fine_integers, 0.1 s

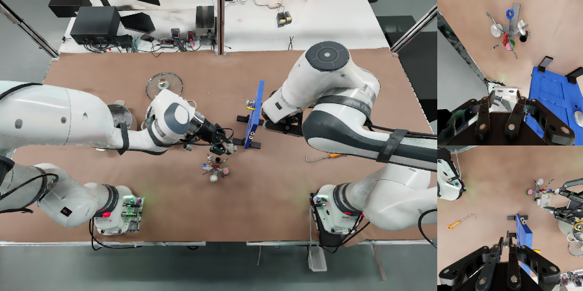R 260 -186 346, 13 -3 -99, 21 98 0, 14. L 203 -18 227, -27 -69 -67, 95 -6 -32, 53. Camera -51 22 935, 35 1 -94, 0 -100 -1
25983,-18556,34639,3144,29923,-257,1422,20297,-1847,22701,17881,19251,-10811,5262

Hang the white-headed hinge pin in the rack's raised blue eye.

25983,-18555,34639,3111,29904,-275,0,20236,-2296,23218,19965,17909,-8441,1308
